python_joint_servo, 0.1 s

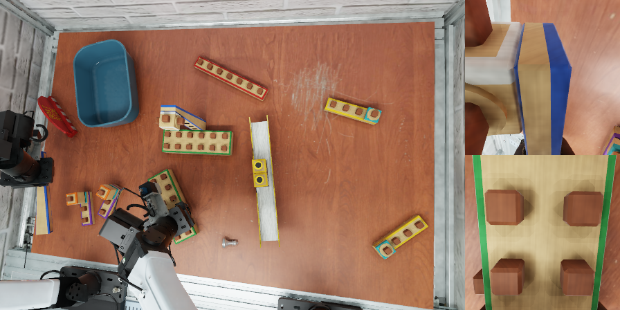R joints 65 121 83 -40 10 33, 210 80 21, 22 12 -97, 51 -86 1, 63. L joints 13 109 77 -70 -29 -3, 273 447 85, -30 43 -85, 15 -86 -48, 20. Camera 318 -181 696, 9 17 -98, 7 -98 -17
right.servo_j([1.135, 2.113, 1.445, -0.698, 0.167, 0.576])
right.gripper.move(0.063)
left.servo_j([0.233, 1.908, 1.338, -1.214, -0.504, -0.050])
left.gripper.move(0.020)

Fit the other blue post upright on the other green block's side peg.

right.servo_j([1.111, 2.061, 1.398, -0.664, 0.119, 0.392])
right.gripper.move(0.023)
left.servo_j([0.187, 1.829, 1.448, -1.381, -0.463, -0.083])
left.gripper.move(0.000)
